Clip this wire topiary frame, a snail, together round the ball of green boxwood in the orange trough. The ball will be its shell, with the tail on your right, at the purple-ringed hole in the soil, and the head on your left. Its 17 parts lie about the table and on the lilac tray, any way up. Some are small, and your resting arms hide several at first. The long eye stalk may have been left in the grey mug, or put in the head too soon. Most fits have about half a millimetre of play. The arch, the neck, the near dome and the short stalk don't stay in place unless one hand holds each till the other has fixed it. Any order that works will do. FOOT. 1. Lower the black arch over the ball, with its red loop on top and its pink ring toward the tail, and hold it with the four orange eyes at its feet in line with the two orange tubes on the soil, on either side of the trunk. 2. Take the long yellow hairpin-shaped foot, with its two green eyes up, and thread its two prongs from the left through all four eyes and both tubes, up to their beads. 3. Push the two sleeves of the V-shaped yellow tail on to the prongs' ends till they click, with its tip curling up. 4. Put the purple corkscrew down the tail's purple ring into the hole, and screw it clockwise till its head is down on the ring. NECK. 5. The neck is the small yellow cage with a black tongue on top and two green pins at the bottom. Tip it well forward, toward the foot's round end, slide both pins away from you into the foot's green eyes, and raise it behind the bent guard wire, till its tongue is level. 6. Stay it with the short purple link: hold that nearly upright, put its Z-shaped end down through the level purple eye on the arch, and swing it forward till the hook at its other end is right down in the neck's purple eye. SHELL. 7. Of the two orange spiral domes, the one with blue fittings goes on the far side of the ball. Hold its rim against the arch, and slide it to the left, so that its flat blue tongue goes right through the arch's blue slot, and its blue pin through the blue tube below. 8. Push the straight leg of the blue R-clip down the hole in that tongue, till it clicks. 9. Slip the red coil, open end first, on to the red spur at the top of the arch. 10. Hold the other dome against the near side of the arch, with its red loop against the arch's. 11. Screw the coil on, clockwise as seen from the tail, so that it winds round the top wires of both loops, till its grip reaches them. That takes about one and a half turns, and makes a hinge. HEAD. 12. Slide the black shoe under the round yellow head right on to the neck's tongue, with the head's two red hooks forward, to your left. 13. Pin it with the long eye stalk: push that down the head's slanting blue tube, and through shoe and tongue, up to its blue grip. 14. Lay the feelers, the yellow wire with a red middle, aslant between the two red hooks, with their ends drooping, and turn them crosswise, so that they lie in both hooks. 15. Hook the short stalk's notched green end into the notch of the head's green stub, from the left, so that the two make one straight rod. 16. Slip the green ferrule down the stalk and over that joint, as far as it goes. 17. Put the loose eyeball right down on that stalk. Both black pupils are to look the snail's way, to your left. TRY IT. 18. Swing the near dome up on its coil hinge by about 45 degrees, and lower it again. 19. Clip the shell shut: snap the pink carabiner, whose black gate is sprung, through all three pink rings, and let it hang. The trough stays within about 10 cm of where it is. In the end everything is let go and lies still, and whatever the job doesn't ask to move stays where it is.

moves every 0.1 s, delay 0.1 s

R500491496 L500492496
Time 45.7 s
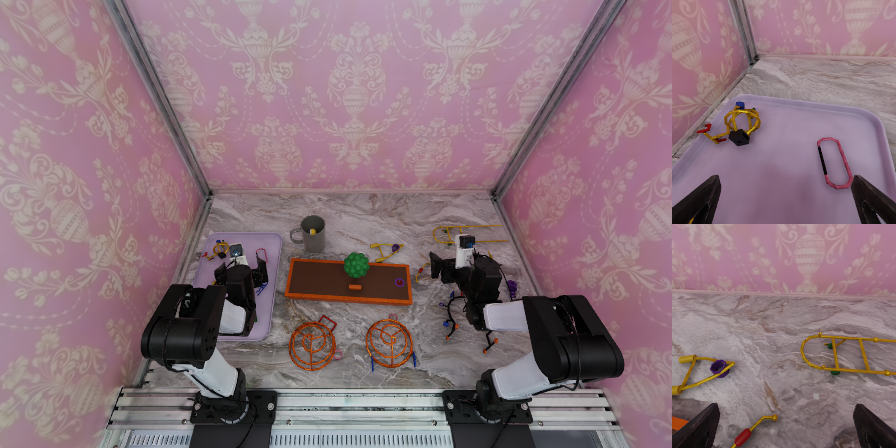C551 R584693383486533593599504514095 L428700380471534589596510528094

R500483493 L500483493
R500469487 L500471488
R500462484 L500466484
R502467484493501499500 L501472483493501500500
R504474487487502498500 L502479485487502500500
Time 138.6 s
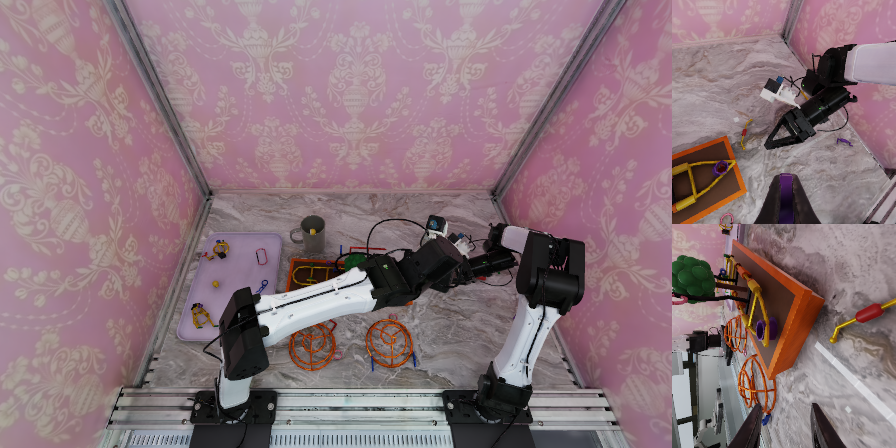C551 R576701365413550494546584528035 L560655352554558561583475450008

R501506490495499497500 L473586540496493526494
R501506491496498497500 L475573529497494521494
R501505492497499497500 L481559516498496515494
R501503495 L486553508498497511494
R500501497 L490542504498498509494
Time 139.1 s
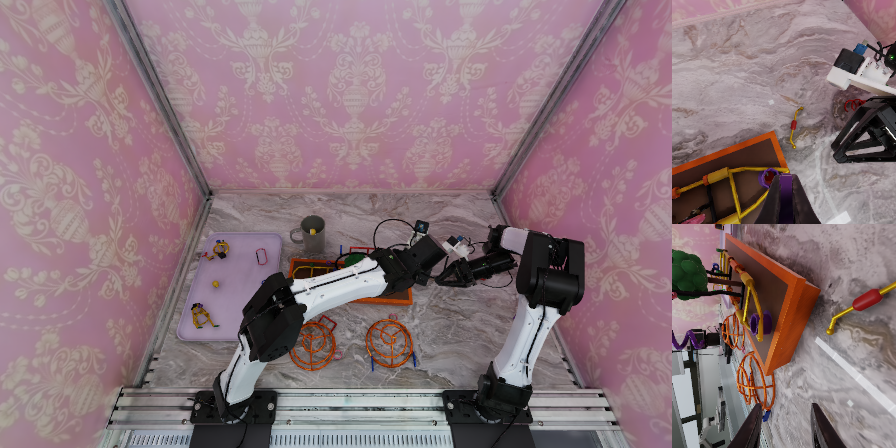C551 R576703363414551491548584525035 L554678366536570562590493456008

L491533503499498507494
R500497501 L491526503499498506494
R500497501 L490524502499497506494
R499497501 L490523502499497507494
R499497501 L489523502498497507494
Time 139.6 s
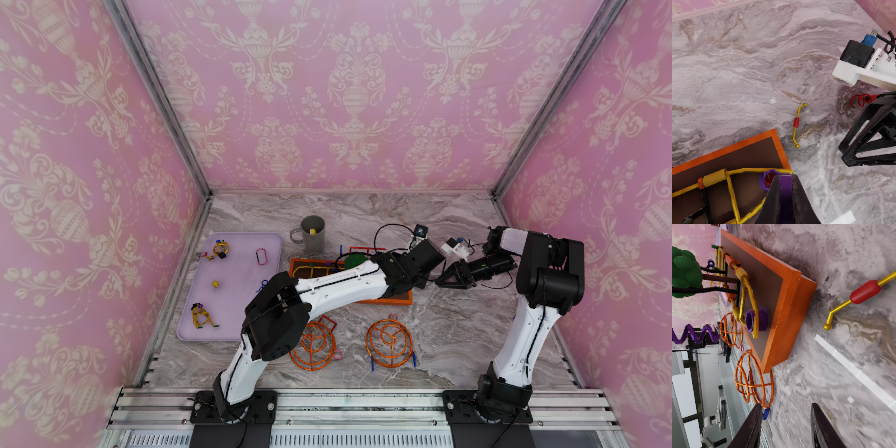C551 R576704362415552491549584524035 L554682367535570562589495456008

R500497501 L490522501498497506494
R500497501 L492519500498498505494
R499498500 L494511500499499503494
L497503500
hold
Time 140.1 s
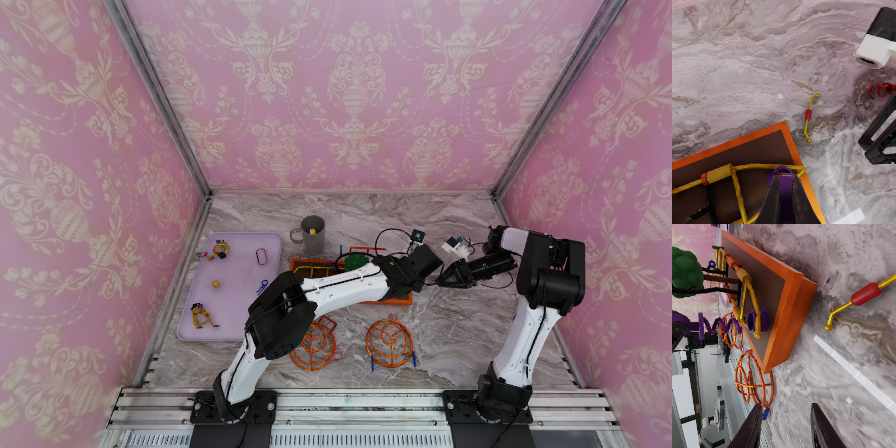C551 R576703362415552491549584525035 L551688367530573562590499457008

L500498500
hold
L500498500
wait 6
L502500499502498499494
L503502498504496497494
L503502498504496497494
L504500499503497497494
L507495499503498497494
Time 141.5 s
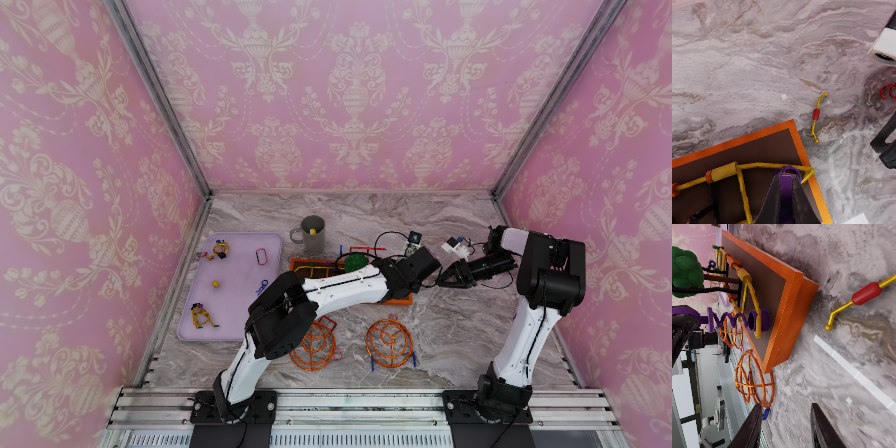C551 R576703362415552491549584525035 L550690368527572564592500460008

L506496498502499498494
L506496498
L507497497
L506497498
L505497500
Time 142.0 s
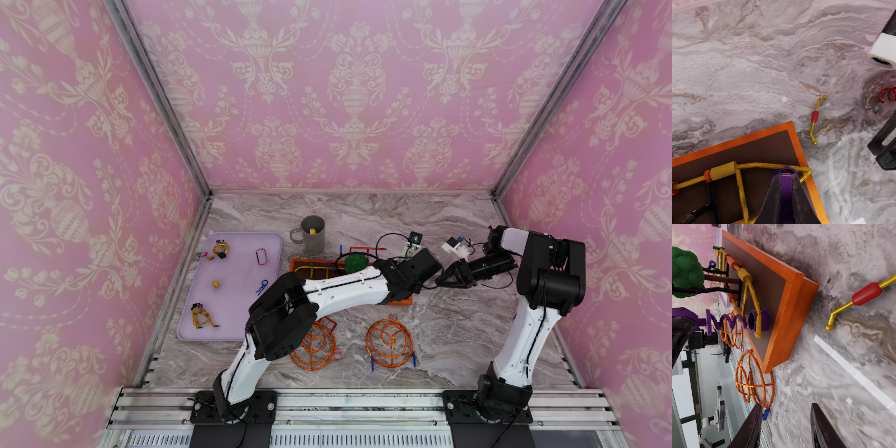C551 R576703362415552491549584525035 L550689367527571565592500461008

L503498501
L502499502
L502499501
hold
hold
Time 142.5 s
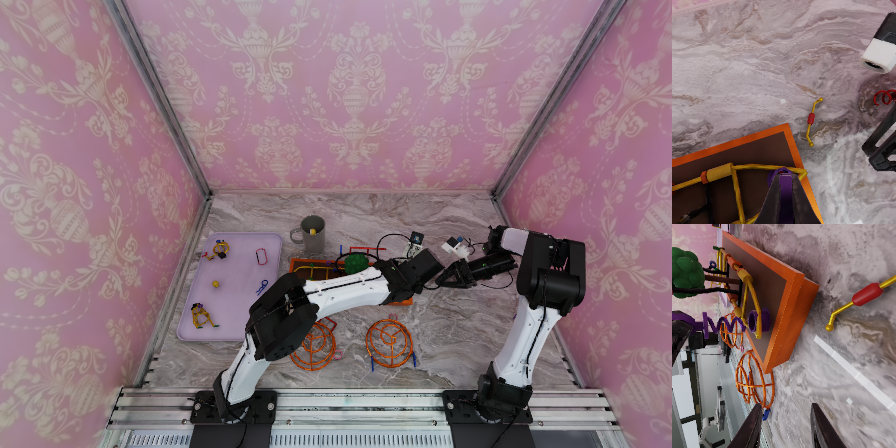C551 R576703362415552491549584525035 L551688367528570566592499461008

hold
L500502500
hold
hold
hold
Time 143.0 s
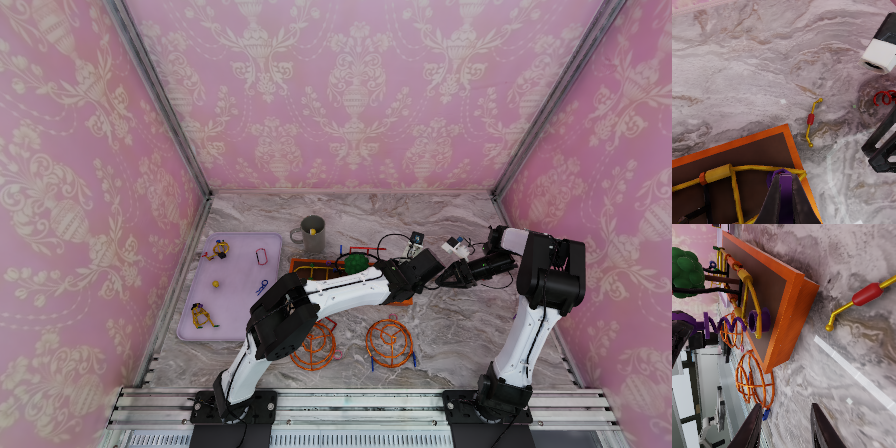C551 R576703362415552491549584525035 L552689367528570566592499462008

hold
L499501500501498500494
L499502501501496500494
L500502501501496500494
L500502500
L499501499
L498501499
L498501499
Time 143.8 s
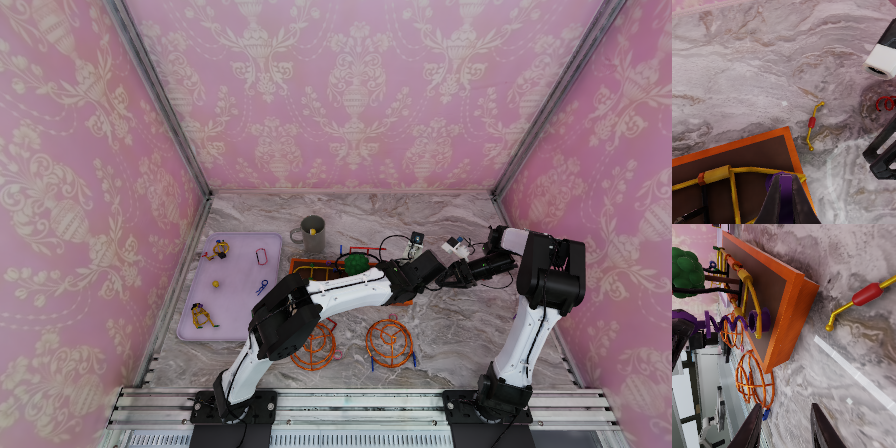C551 R576703362415552491549584525035 L552689368526569568594499465008

L498501499
L499501499
L499501499
hold
hold
hold
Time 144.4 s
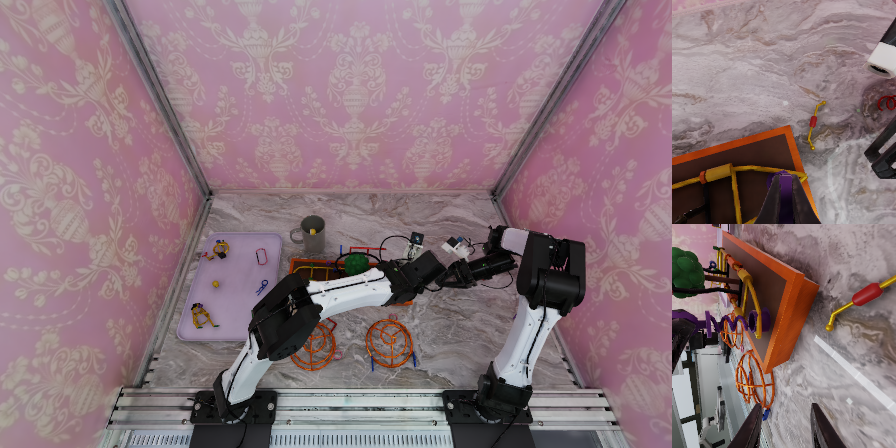C551 R576703362415552491549584525035 L552689368526569568594499465008

hold
L499501502500499500494
L498502503499498500494
L498504503
L498506503
L498508502
L498510502
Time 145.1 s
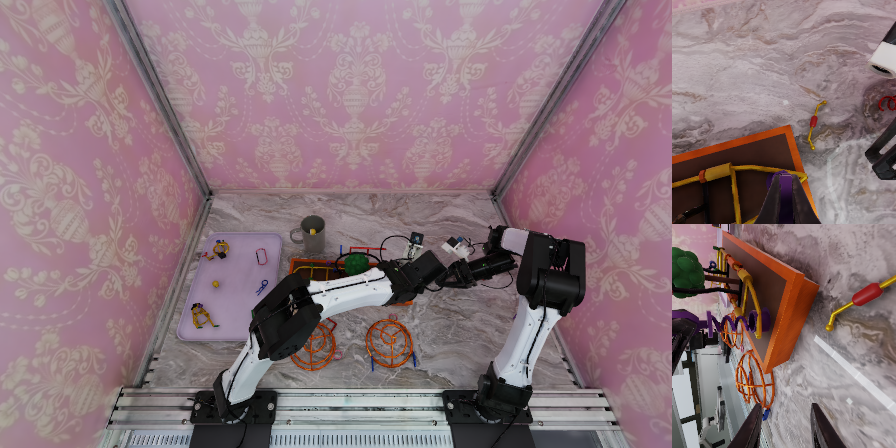C551 R576703362415552491549584525035 L552689368525569568594499466008

L498511502
L498513502
L498512502
L497511502
L497510502
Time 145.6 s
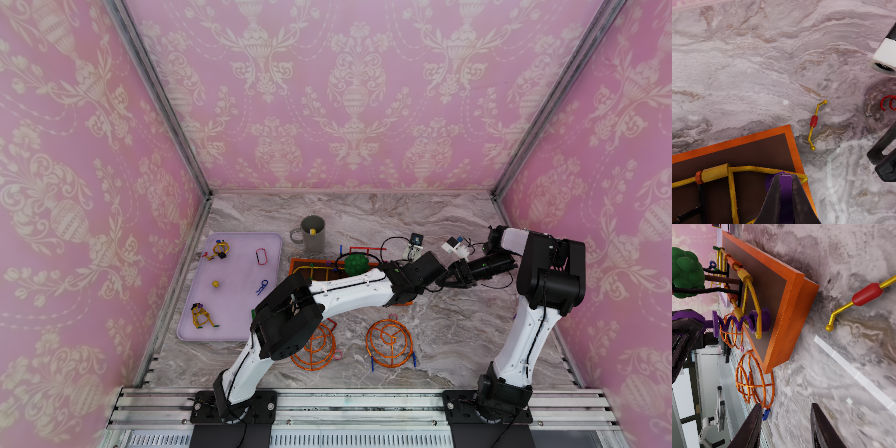C551 R576703362415552491549584525035 L552691368525569568594499466008

L497510501
L497510501
L496510501
L497509500
L498509498
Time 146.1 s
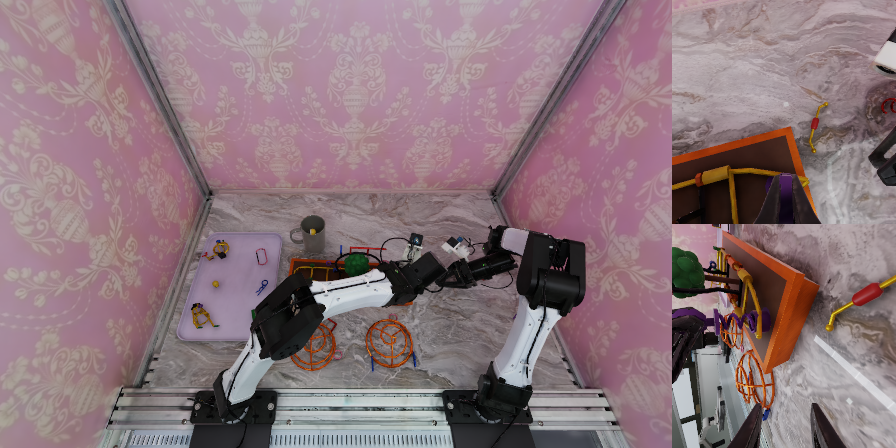C551 R576703362415552491549584525035 L552691368525568569594499467008

L498509498497501501494
L497508497497501502494
L497508497497501502494
L497508497497501502494
L497508498498501502494
L497508497497501502494
L497508498497501502494
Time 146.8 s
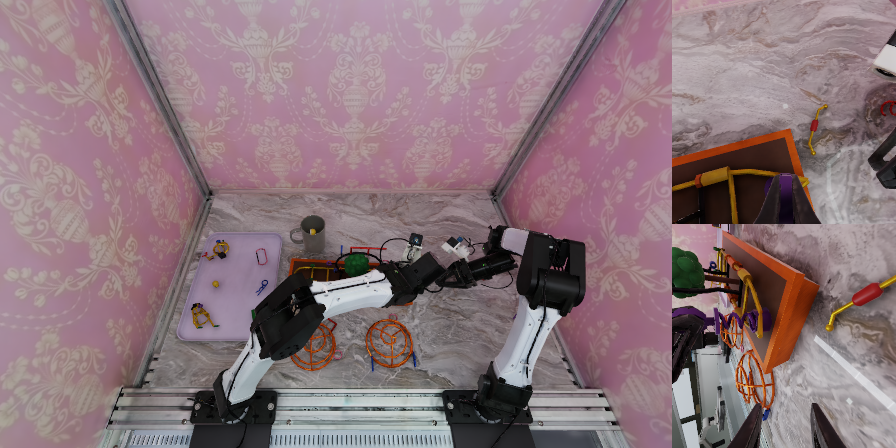C551 R576703362415552491549584525035 L552691369525567569594498467008

L497508498497501502494
L498506496497500502494
L500505495497499503494
L500505495497499503494
L502504495497498503494
L500506497498499503494
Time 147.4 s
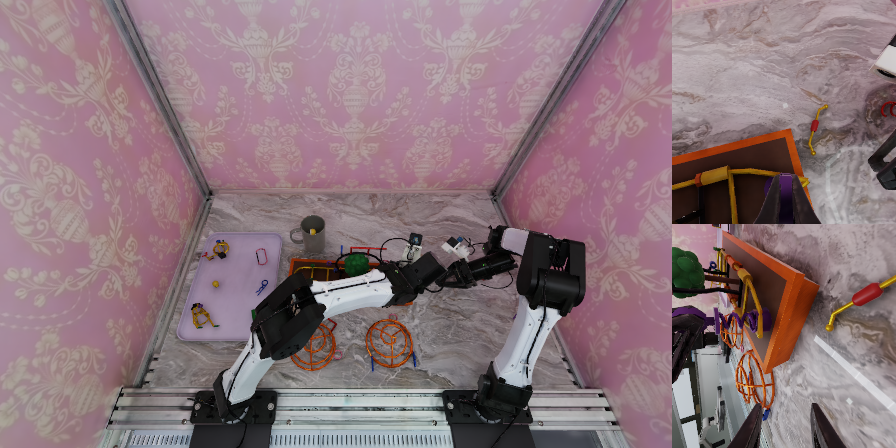C551 R576703362415552491549584525035 L552691369525568569595498468008

L499509499498499503494
L498509499499499503494
L499509498499500503494
L499509497499500503494
L499509497499500503494
L499509497499500503494
L499509497499500503494
L499509498498500503494
L499509498498500503494
L499508499
L500508498
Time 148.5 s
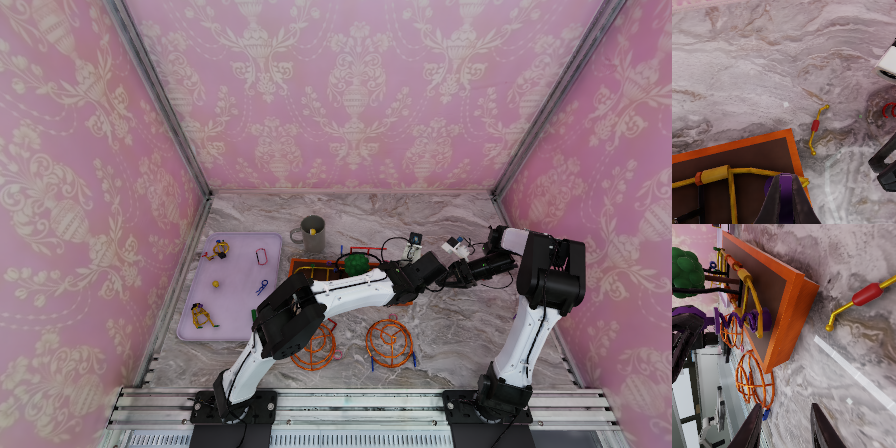C551 R576703362415552491549584525035 L552691369524568569595498469008

L499508499
L500508499
L499508499
L500508498
L499508499
L499508499
L499508499
L499505498
L499503498
L499502497
L498501496
L497501496
L496502495
L496504495
L496505495
L496505495
L496505495
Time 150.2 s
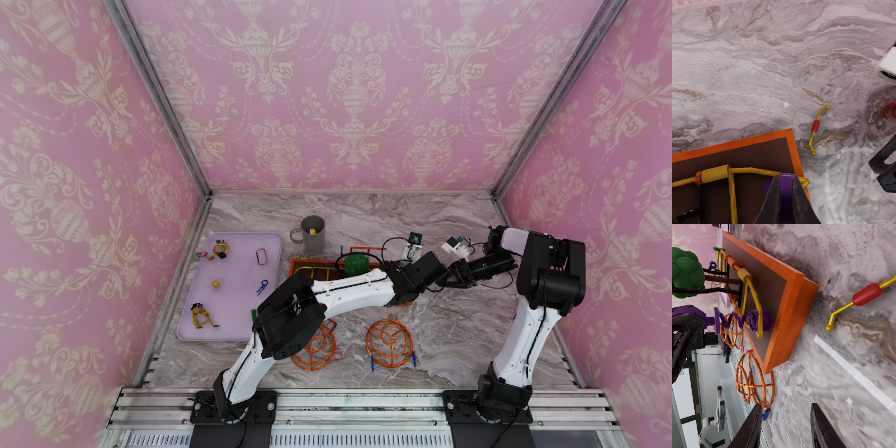C551 R576703362415552491549584525035 L552691369523568569595498470008

L496505495
L496505495
L495505495
L495505495
L496505495
L496505495
L495505496498501503494
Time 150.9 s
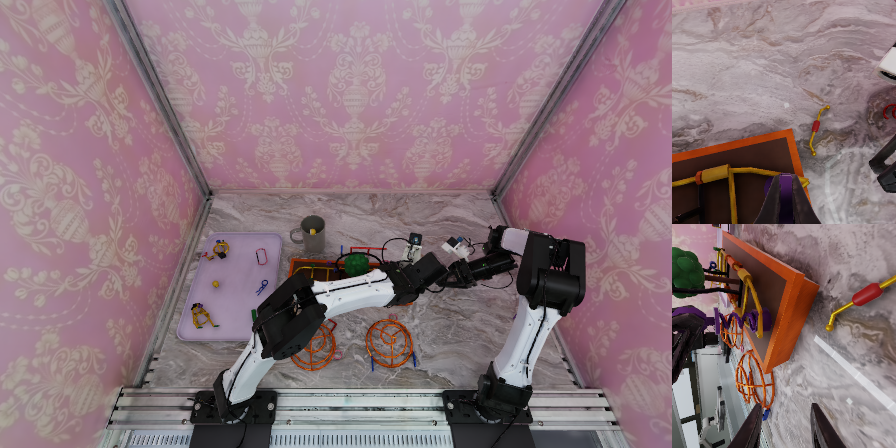C551 R576703362415552491549584525035 L552691369523568570595498470008

L496505496498501502494
L496505495
L496505495498501503494
L496505495498501503494
L495503495498501503494
L495501495498501503494
L495499494498501503494
L495497494498501503494
L495497494498501503494
L495497494498501503494
L495499494498501503494
L495500494498501503494
L495502494498501503494
L495504494499501503494
L495506494499501503494
L495507494498501503494
L495507494498501503494
L495507495498501503494
L495507495498501503494
L495507494498501503494
L495507494498501503494
L495507494498501503494
L495507495498501503494
L495507495498501503494
L495507494498501503494
L495507494498501503494
L495507495498501503494
L495507495498501503494
L495507495498501503494
L496505494498501503494
L496503494498501503494
L495501495498501504494
L495499495498501504494
L496496495498501503494
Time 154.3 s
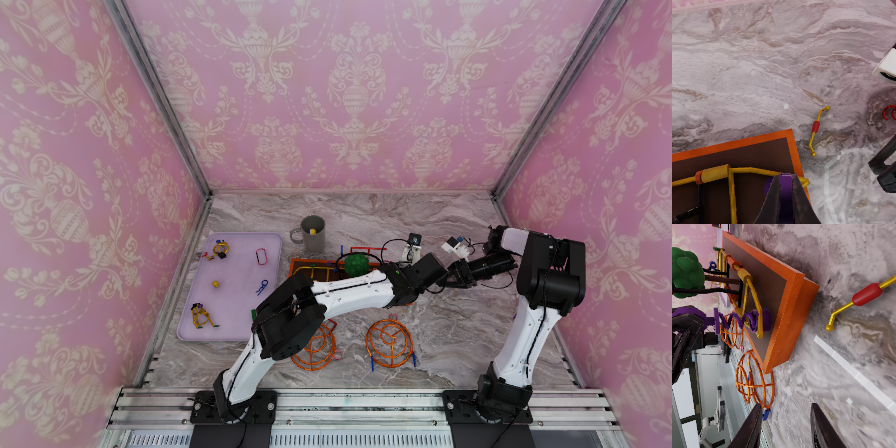C551 R576703362415552491549584525035 L552691369524567570596497471008

L496494495498501503494
L500488499
L502484502
L503483502503500498494
L502483502503500498494
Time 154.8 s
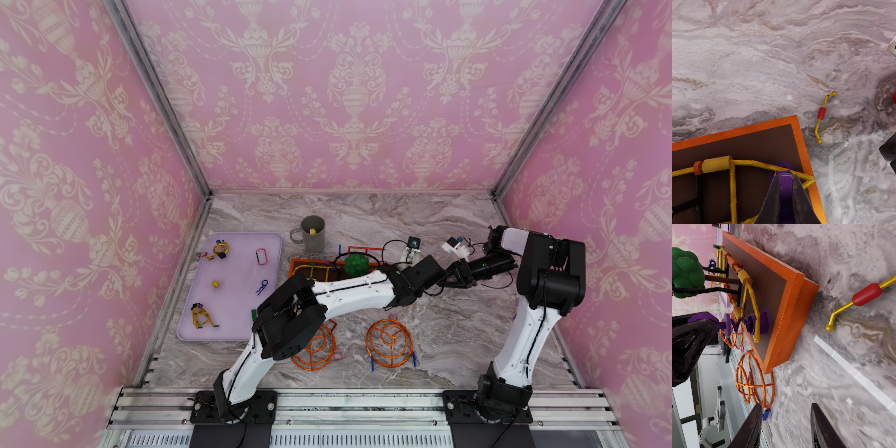C551 R576703362415552491549584525035 L550694366521572567595500470008

L503483502503500498494
L503483502503500498494
L502483502503500498494
L502484502503500498494
L502485502503500498494
L502486502503500498494
L502487502503500498494
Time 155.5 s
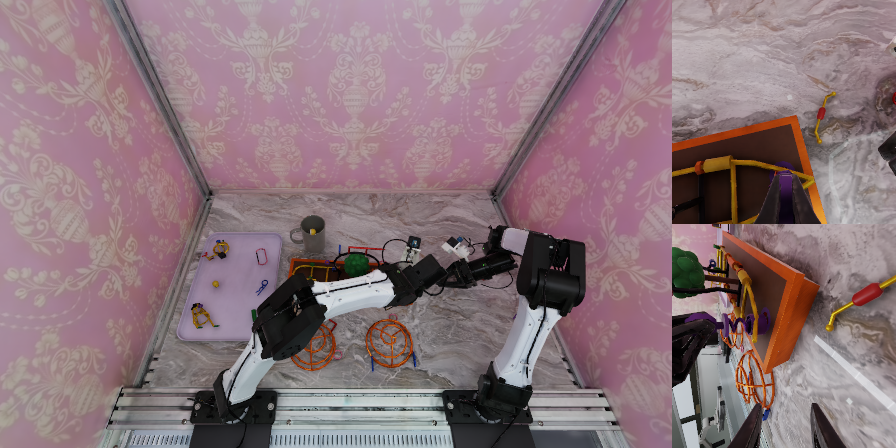C551 R576703362415552491549584525035 L550693366521572566595500470008

L502488502502500498494
L501489502
L501489502
L502491502502500498494
L502493502
